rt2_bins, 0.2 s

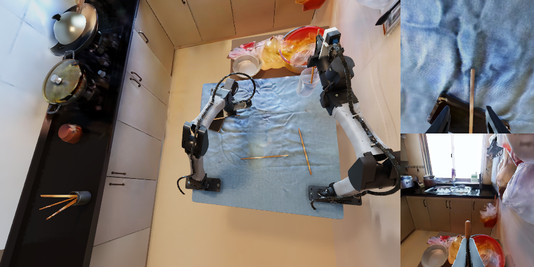R 542 -194 390, 99 16 5, 16 -99 2, 4. L 397 156 66, 6 -7 -100, -99 -17 -4, 43. Camera 2 4 1060, 25 30 -92, 8 -95 -29

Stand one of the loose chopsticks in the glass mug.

0 137 122 126 129 123 126 255 128 128 128 128 128 128 141
